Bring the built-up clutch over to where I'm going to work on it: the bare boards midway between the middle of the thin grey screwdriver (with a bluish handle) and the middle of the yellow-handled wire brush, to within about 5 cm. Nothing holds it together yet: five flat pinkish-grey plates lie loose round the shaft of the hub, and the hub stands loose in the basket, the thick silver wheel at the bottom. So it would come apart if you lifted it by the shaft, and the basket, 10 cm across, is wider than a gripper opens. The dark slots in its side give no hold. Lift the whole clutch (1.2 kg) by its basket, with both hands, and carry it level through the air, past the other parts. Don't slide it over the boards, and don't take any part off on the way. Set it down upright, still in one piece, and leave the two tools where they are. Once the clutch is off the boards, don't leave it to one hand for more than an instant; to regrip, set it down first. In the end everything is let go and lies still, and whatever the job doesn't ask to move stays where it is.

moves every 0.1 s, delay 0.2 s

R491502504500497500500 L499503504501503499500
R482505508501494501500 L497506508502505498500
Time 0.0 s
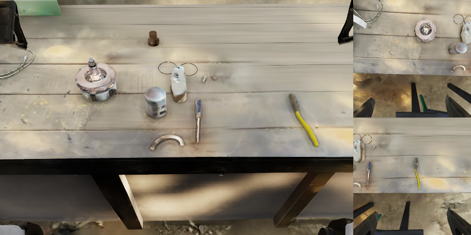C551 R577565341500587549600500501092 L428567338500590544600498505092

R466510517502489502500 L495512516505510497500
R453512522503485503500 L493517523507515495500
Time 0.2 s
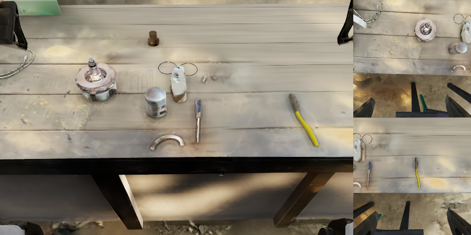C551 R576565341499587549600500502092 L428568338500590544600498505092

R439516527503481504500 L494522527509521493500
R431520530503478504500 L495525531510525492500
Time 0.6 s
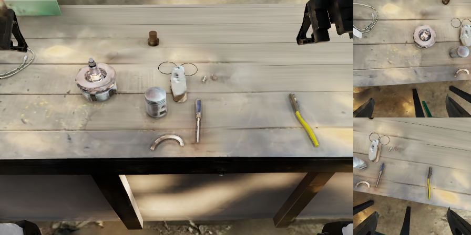C551 R560570349488585551598501522092 L423574345508587549600494494092

R424525529502476506500 L501525532514530491500
R423526529502475506500 L502524532515530491500
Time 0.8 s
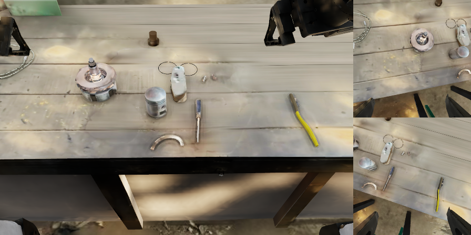C551 R548573355480584551594501535092 L421580351517584552598491483092

R423527527501474505500 L502524532516530491500
R423527526502472504500 L502524531516529491500
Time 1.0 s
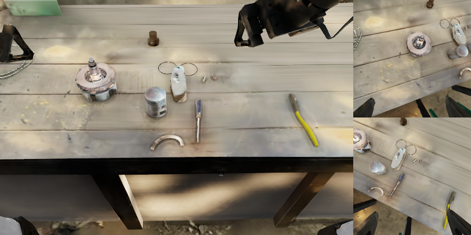C551 R536578361471582550588503547092 L420585356527581553594488470092

R422523528504471505500 L503524531517529491500
R421516530507470506500 L502520533520528491500
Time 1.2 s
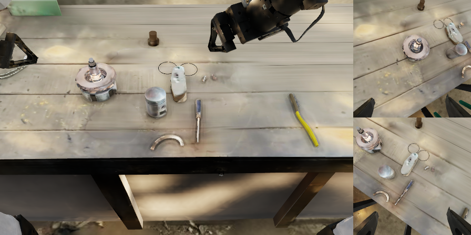C551 R524585366464582544582505558092 L419591361538577551589485457092

R420516529508470507500 L501516535523527492500
R421519528507470507500 L501514535524527492500
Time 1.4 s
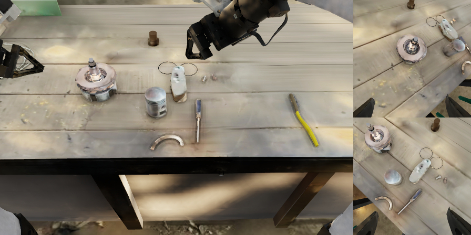C551 R512591371457581539573506568092 L420599365550573547581480445092

R422524526507469507500 L503516533524526492500
R422527525507469507500 L505519530523526491500
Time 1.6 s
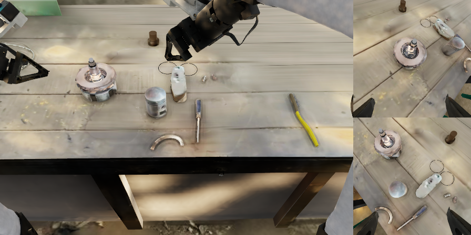C551 R500596376450579534562506578092 L420605370559567545573481434092

R429528520507470507500 L508518525523524492500
R435528517507472507500 L510516524524522493500
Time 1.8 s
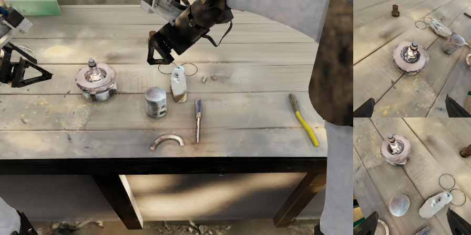C551 R488603381444578528550506586092 L420611374568561541563481424092

R448526510507475507500 L511511520522519494500
R457525506506477506500 L512509519521517494500
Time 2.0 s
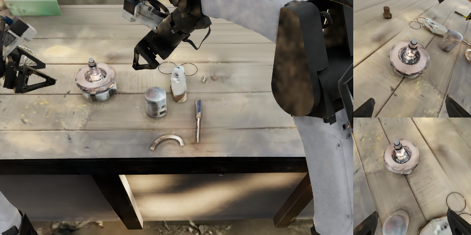C551 R478610385439576521538505592092 L421617376575556536553483417092

R468518501505481506500 L512505516519514495500
R474513499505485506500 L511502513517511496500
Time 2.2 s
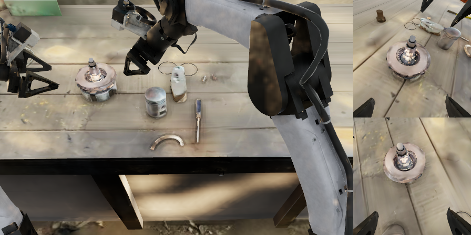C551 R471616388435575515528504596092 L422620378580551532544486412092

R482503497504489505500 L507497511514506497500
R484495498504492505500 L504493510511503498500
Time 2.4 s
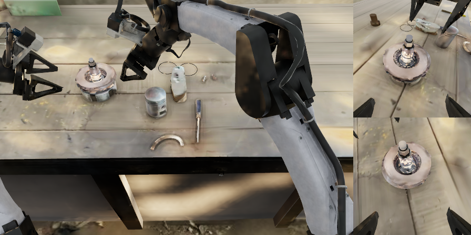C551 R467622388433574511520504598092 L424623379583548528538489408092

R486491498503494504500 L503492509508501498500
R487491498502495504500 L502492508507501498500
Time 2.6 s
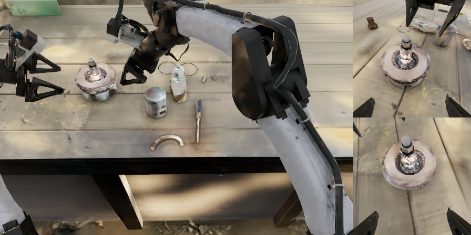C551 R467623388433573509517503599092 L424624380584546528535493406092

R488494497502496503500 L502493508506501498500
R489497496501496503500 L502493508506501498500
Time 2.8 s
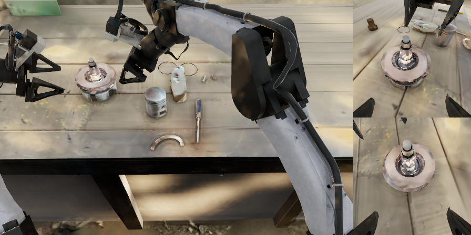C551 R466622389432572509516502599092 L425624380584546528534494406092

R490498496501497502500 L503493508505500497500
R490498496501497502500 L503494507504500497500
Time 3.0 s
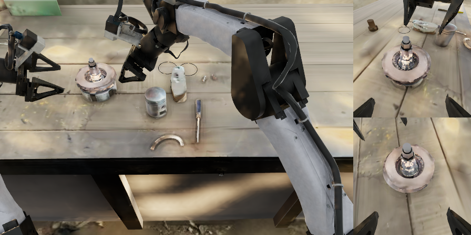C551 R466622389431572510515502599092 L424623380584546528534496406092

R490498496501497502500 L503495507504500497500
R490498496500497502500 L503495507504500497500
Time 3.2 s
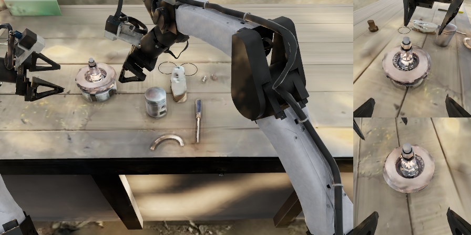C551 R466622389431572509515502599092 L424623380584546528534496406092

R490498496500497502500 L503495507504500497500
R491497497501497503500 L503495507504500497500
R493497498501497502500 L503495507504500497500
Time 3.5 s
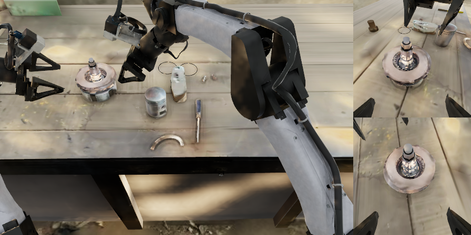C551 R465622389431572509515502599092 L424623380584546528534496406092

R494497498500497502500 L503495505504500498500
R494498497500498502500 L502496503503500498500
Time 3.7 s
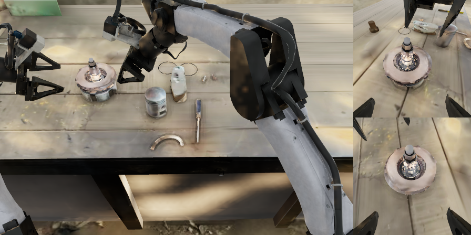C551 R465622388431572509515501599092 L424623381584545529534497406092

R494497498500498502500 L501497502
R494498498 L500498502
